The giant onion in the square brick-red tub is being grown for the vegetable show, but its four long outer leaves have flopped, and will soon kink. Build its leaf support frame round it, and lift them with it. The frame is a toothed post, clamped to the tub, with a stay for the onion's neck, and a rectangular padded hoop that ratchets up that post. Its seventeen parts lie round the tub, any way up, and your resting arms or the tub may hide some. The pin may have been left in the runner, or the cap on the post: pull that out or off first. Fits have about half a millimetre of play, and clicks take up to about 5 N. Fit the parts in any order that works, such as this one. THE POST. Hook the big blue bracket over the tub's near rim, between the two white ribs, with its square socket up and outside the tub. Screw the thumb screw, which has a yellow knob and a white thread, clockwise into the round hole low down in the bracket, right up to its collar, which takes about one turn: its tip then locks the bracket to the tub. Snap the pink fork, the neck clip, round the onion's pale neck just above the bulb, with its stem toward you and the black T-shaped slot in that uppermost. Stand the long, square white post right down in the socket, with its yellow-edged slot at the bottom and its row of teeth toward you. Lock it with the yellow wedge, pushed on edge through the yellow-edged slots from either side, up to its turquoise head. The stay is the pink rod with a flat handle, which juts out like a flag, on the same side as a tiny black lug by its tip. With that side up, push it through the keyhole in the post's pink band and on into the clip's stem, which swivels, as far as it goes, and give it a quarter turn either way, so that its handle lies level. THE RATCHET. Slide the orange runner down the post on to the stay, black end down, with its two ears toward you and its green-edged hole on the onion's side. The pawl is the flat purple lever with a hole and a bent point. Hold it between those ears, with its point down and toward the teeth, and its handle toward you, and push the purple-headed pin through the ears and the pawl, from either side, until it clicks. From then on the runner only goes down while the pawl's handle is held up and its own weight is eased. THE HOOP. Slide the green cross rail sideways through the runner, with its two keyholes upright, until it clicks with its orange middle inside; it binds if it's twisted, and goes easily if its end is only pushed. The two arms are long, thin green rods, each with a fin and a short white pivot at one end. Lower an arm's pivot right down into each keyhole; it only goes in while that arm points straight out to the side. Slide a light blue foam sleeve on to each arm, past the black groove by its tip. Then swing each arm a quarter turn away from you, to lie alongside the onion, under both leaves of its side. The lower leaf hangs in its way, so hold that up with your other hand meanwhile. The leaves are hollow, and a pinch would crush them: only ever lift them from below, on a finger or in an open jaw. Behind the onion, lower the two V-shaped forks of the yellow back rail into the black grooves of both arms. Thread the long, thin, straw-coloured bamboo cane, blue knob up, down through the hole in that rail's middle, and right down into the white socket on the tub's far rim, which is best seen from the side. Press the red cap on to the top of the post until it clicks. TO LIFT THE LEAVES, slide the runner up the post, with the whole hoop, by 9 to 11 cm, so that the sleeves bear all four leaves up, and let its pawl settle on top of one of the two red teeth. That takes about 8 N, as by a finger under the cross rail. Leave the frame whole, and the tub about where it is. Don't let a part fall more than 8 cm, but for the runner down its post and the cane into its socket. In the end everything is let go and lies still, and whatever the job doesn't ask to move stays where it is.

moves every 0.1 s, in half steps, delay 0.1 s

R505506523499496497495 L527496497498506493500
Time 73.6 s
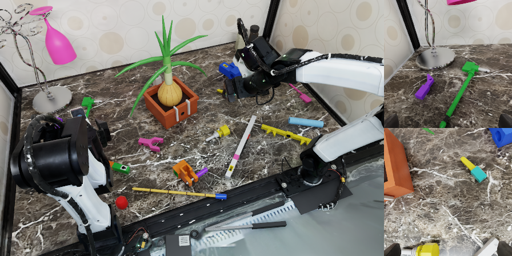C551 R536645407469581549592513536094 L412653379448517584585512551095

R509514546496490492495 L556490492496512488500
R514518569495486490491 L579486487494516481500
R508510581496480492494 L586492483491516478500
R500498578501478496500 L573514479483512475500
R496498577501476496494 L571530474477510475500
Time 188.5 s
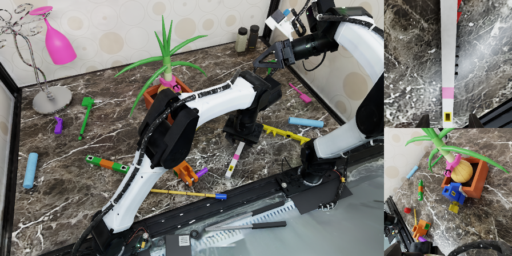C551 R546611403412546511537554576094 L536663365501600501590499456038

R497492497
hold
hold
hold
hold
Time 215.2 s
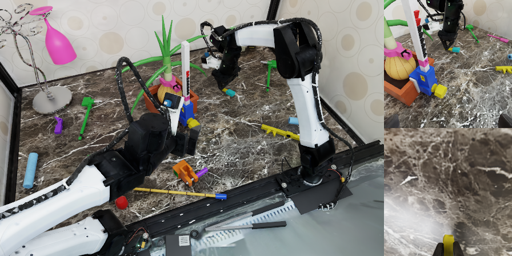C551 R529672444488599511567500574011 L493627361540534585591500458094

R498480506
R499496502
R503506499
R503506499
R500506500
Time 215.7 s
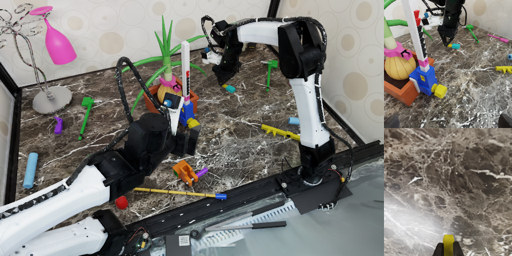C551 R529669444487598512567500574011 L493627361540534585591500458094

R502506501
R502506501
R500506500
R500506500
R500506500
R500506500
R500506500
R500506500
R500506500
R500506500
R501506498
R501506498
R498500487498506506490 L500508506501504492482
R495494477497510514490 L497514514499506485482
R489482464498516525490 L495524520498512474472
R479456463503522535490 L501530522499518468481
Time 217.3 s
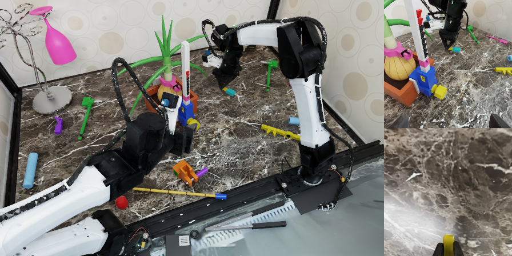C551 R530672439485598509570505571011 L491630364542532585590494458064

R469434466509526546490 L508528520501522462471
R464430469510530550490 L517522519501526460480
R461434465509530552490 L521514518504526459490
R459440467507532553490 L523506519506526460500
R455440465507530553490 L536496523507522468500
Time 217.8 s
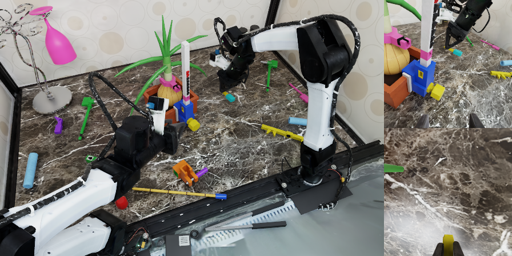C551 R528665431466593516579519559011 L490638369553527580585476452040

R452438466508530556490 L546488527510518476500
R452434466510530556490 L538480518512514483500
R452432466509530558490 L521472512513508488500
R452428468509530558490 L515462505514506490500
R454426469509532558490 L510470501509504493500
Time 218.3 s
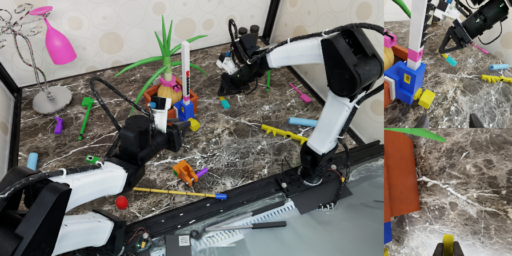C551 R524660420447580526581540544011 L494639373559522577580470448040

R454424469509532558490 L510478501506504494500
R458422468509532560490 L508482501506504496500
R459420471511534561490 L508484501506504496500
R464420475511536559490 L506490500
R466418476511538559490 L504498499
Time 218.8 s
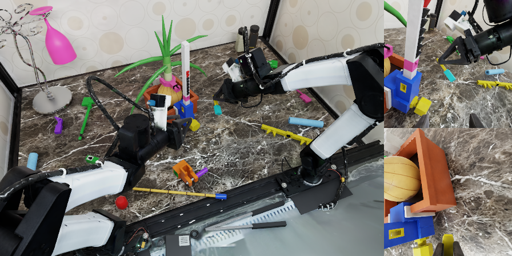C551 R519653409431563537573562531011 L495636373561518577578470445040

R469416479511540559490
R474416478511542561490 L500506500
R476414479511542561490 L497506501
R481414483511542561490 L498506499
R485416488509542558490 L497506501
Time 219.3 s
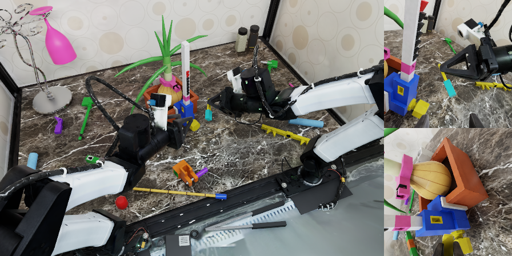C551 R513647398425543551559579520011 L495636373562517577577470445040

R492422497508538551490 L497504501
R497426501508534545490 L497504501
R502432505507530541490
R502440501506526536490
R504448499505522534490
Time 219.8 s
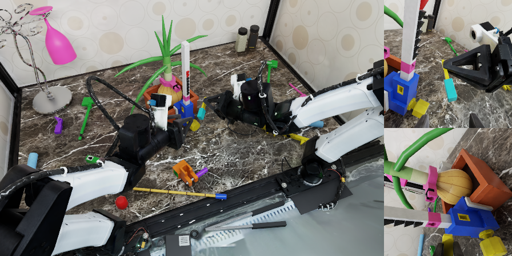C551 R511640395427528563545588514011 L495636373562518577577469445040

R503456503505518527490
R504460501506516525490
R503464499505516523490
R500468494505514523490
R503472497504512520490
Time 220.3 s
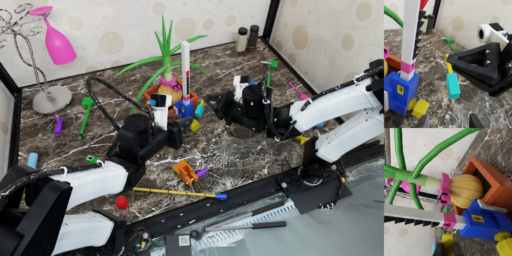C551 R510637393429519568537592513011 L495636373562518577577469445040

R505474504503510516490
R506476506502510513490
R505478504502506511490
R503478503502506511490
R502480501502504511490
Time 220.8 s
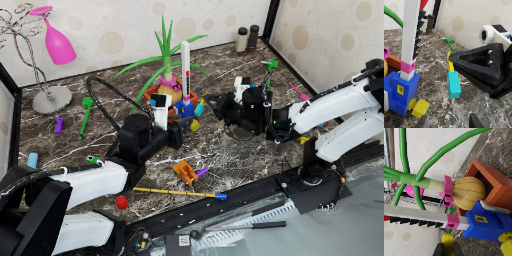C551 R511636393431517570535593512011 L495636373562518577577469445040

R502482501501504509490
R502488501502502507490
R502494501
hold
hold
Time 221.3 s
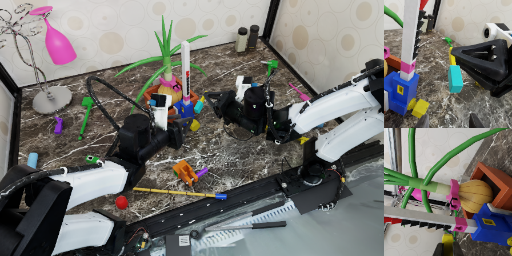C551 R511633393431513572531594513011 L495636373562518577577469445040

hold
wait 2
L516500514499500502492
L531500526499500502492
L537494534502498501495
L531482534507498498500
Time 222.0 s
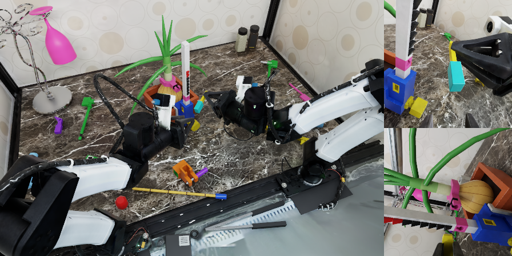C551 R511633393431513572531594513011 L499640375563522574577469444032

L520474534510494495500
L515474531510494495500
L514476526508496496500
L510478520508496496500
L508480520508496496500
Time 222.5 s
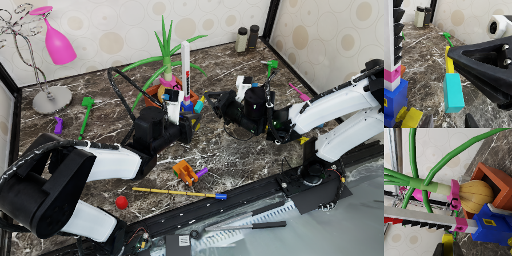C551 R511633393431513572531594513011 L503639380563521575577469444032

L511484518508496496500
L512484521508496496500
L512482521508496496500
L507478517508496496500
L504478512508496496500
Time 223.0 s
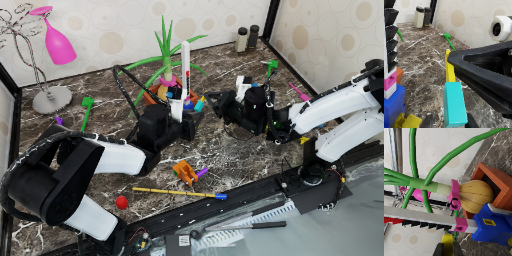C551 R511633393431513572531594513011 L504640382563522575577469444032

L501480509508496496490
L501482509508496496490
L501482509505496498494
L499484508505496498500
L499484508505496498500
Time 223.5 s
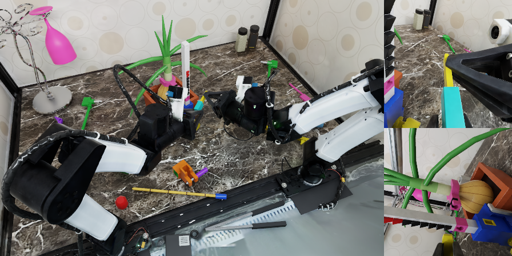C551 R511633393431513572531594513011 L505639382563520575577470444022

L498488506
L498490506503496499479
L499492504503498499479
L497496503503498499485
L499496502501500498485
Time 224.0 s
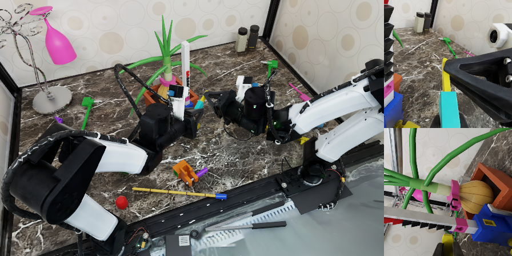C551 R511633394432513572531594513011 L505638382562519576577470444016

L499496502501500498485
L499496502
L499496502
L499496502
L499496502
L499496502
L499496502
L499496502
L499496502
L500496500
L500496500
L500496500
L500496500
L500496500
L500496500
L500496500
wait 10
R504482508502504505490 L481492481
R509462518504510512490 L461488459
R509464518504510512514 L437500450500508506490
R514474522503514510514 L422520451497514514490
R530494536501526504511 L437540463494518517487
R537498511499520502500 L459582471484532528488
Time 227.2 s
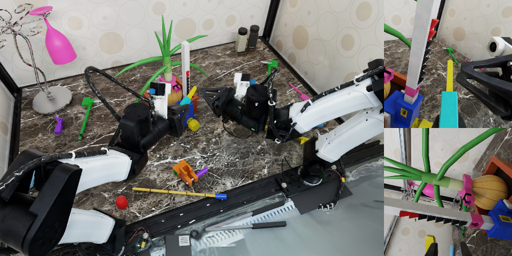C551 R509629393429509569526595515024 L490629380561511579578472444014

R543500487500514500500 L470620477477544536488
R540498489499514502500 L483616477476540534490
R546492478499512502500 L486606478478544533490
R553494470497512497500 L486590478483550530490
R565482459498512495540 L476592485483550530490
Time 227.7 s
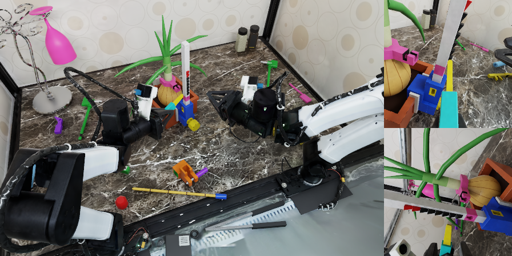C551 R515629386427509568527595516024 L482640383569524568573478435014

R566470464496514494540 L473598480481548529490
R555484481494516492540 L493590466481546523490
R548490491494518487532 L503582461481542519490
R540482495495518490522 L509576463480538514490
R536478494496516492507 L508572465481534512490
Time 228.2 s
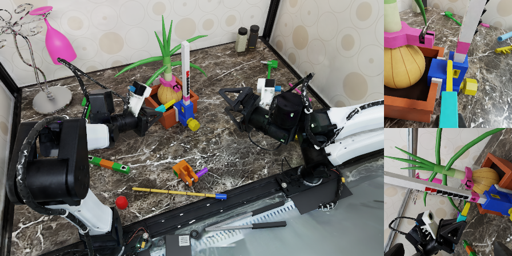C551 R523623376426512566529594516094 L474649388575537556563487424014

R534478501497516497500 L511566463480530508490
R532478507497518501500 L522558461482524504490
R526476509497518503500 L530552462483520500490
R525472509496518505500 L535546466483518500490
R524466510497518508500 L534544469484516499490
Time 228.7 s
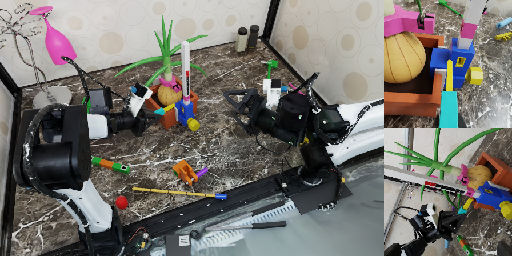C551 R526622374427515566533593516094 L473653389576540552560487421014

R524466510497516508500 L537540473485516499490
R524468510499516508500 L536540475485514499490
R521470512499516510500 L533536473485512499490
R517472512499516510500 L526534473485512499490
R516474516497516509500 L523534472485510501490
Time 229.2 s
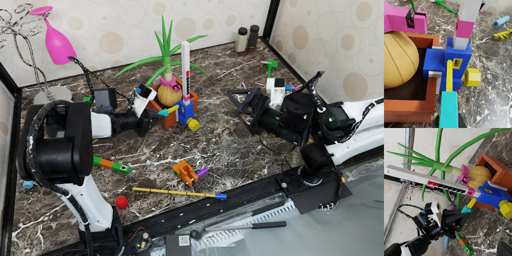C551 R527620373427515567534593516094 L476653390577540549558488419014

R514472515496516511500 L521536471485510501490
R514472515496514511500 L519538469483510500490
R514474515498514512500 L519538469483510500490
R512478513499512508500 L517536470485508501490
R509486510500510506500 L511528474487506500490
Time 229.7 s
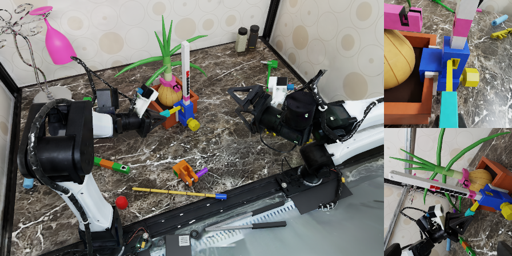C551 R528618374430514570532594514094 L478656388578541546556485418014

R504488506498506506500 L505520479491504501490
R501494503 L504516482492504499490
L503512486494502500490
L503506492
L502502494
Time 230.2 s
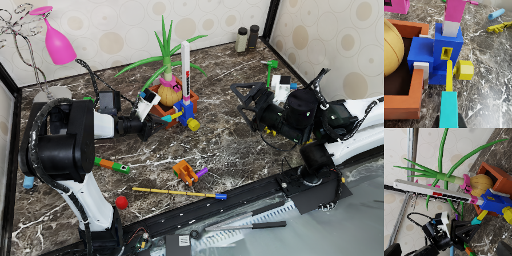C551 R529617375431513572531594512094 L478658386579544544555482418013

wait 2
L501496503
L501496503
L501496503
L499496502
L499496502
L499496502
L499496502
L499496502
L499496502
L499496502
L499496502
L499494504514496503490
L498492506524492504490
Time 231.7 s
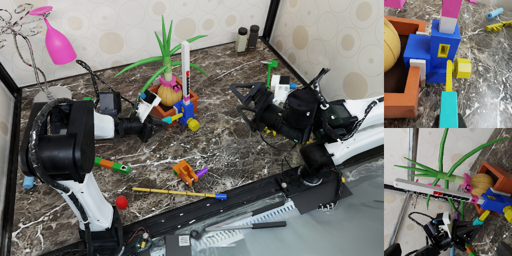C551 R529617375431513571530594512094 L479658386579543544555483418013

L495490507533486507490
L495480515541482510490
L493474525535484508490
L495472532525488507490
L493476532518490504490
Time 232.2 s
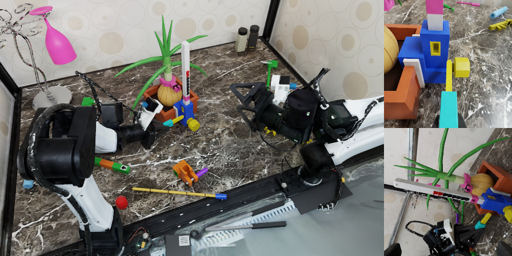C551 R529617375431513571530594512094 L480658385576537553558497418013

L494484523509490503490
L493488519508492503490
L493492514503492503490
L493494514503492503490
L494494513503492503490
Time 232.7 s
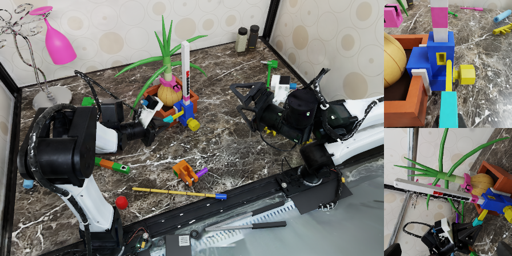C551 R529617375431513571530594512094 L479657386575536555559500419013

L494494511503494503490
L495494509
L498494506
L499492504
L499492504
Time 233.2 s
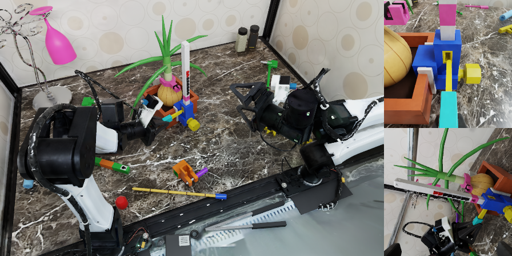C551 R529617375431513571530594512094 L479658387573537557561501421013

L501492503
L501496503
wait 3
L504500501499500497490
L505500504
L507500505
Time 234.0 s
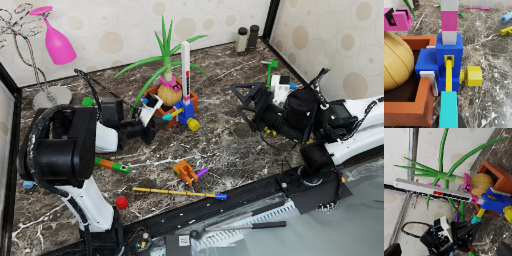C551 R529617375431513571530594512094 L479656388573536557561501421013

L506502506
L508504507
L509506510
L512504513
L516504516
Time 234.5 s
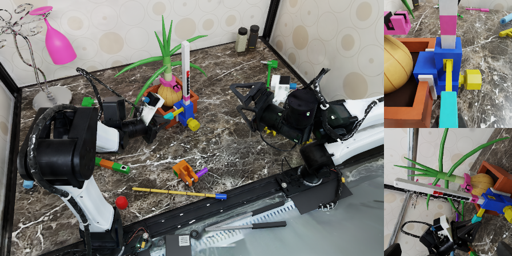C551 R529617375431513571530594512094 L481656389573537558562501421013

L516502516
L516502514
L516502514
L516502514
L517504517
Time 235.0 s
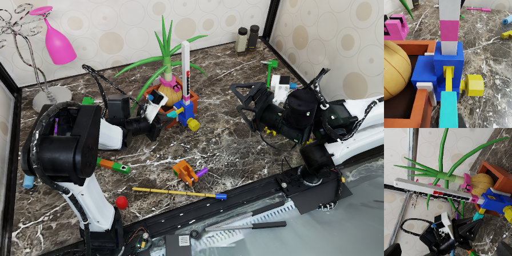C551 R529617375431513571530594512094 L483656390573537558562501421013

L517502517
L516502514
L516502514
L516502514
L516502514
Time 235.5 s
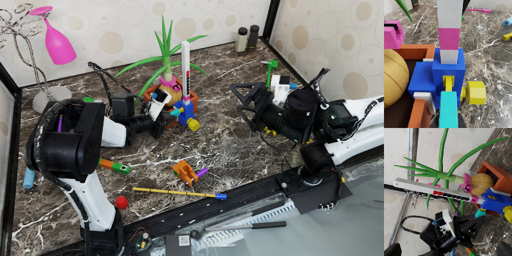C551 R529617375431513571530594512094 L485656392573538558562500421014

L516502516
L517502517
L517502517
L512502513
L509502510
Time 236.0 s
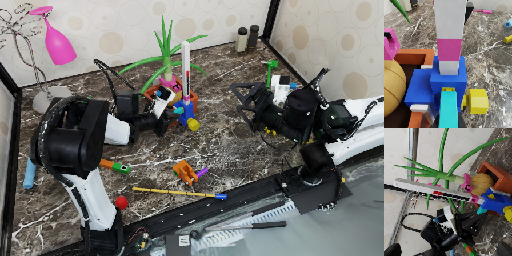C551 R529617375431513571530594512094 L488656394573538557562500421014

L506502506
L506502506
L506502506
L506502506
L504502506
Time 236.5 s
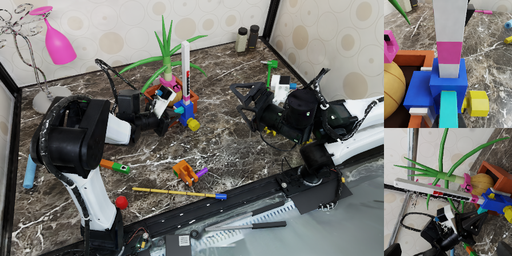C551 R529617375431513571530594512094 L488656395573537557562500421014

L500500500500500500490
hold
L498500499
L497500497
L497500497
L497500497
R516510516499496491491 L489516488491498501490
R531518532497492484491 L481532481484496503490
R547530546494486475484 L483532481484496503514
R551538543490476467489 L488532481485498501514
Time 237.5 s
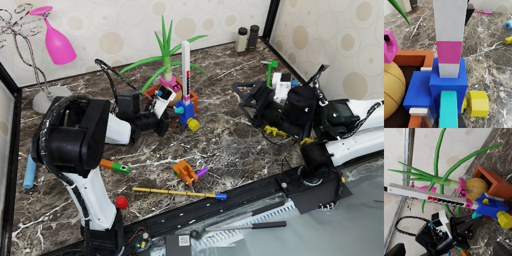C551 R534618381434516573535593511081 L488656395573537557562500421015

R533536522490470469494 L488530481487498502512
R524540510488462466489 L476520472487498502500
R520538505487454466489 L464510464489498502500
R523526508488458473494 L461506459489498500500
R519522507490454473489 L463494455493502502535
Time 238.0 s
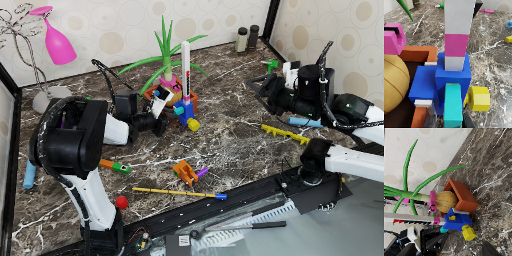C551 R548626395439536570554584503065 L484655393572538559564499423026

R511526504488448473489 L464492451493504502535
R511522504491452476494 L468496453491504501518
R516516510493452478489 L465486448491504501535
R519514513495452477490 L466476446489506500534
R519508517498460480495 L468478446489506502518
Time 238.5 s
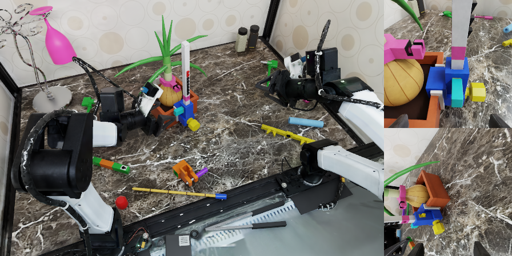C551 R555635401437557553569573504045 L478646390572535560564503423094

R524510523499462478489 L470472447489506500500
R529514525500462477489 L471466450489506500500
R533506528501468479494 L473470457490506499500
R538510532502470477500 L477474458490506499500
R539514533498468474500 L481486457487506500500
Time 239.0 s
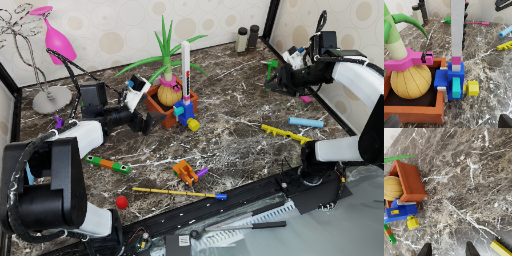C551 R564641411441572537580559512035 L471635384572534561563505422094

R538512532498472476500 L484494461485504499500
R543518536497474473500 L490502467487504500500
R549524536493476470500 L497510473488504498500
R548520534495480473500 L499516478488504498500
R551524535493480470500 L498514480490502499500
